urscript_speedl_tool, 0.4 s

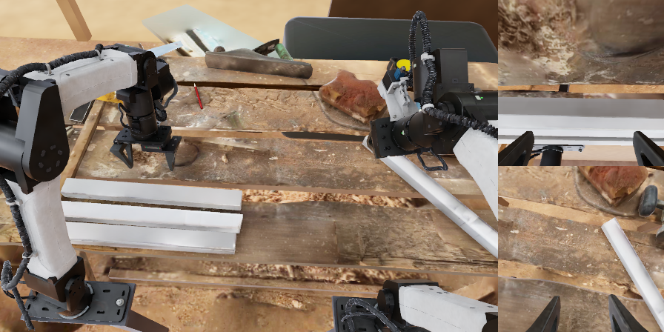R 262 502 377, -4 87 50, 99 -3 14, 46. L -227 626 401, -3 95 -32, 100 1 -7, 93. Camera 698, 0 84 54, 100 0 0

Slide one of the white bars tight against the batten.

speedl(in_tool([0.021, 0.117, -0.020, -0.12, 0.01, 0.26]), a=5) # right
rq_move(131) # right
speedl(in_tool([0.000, 0.000, 0.000, 0.00, 0.00, 0.00]), a=5) # left
rq_move(0) # left
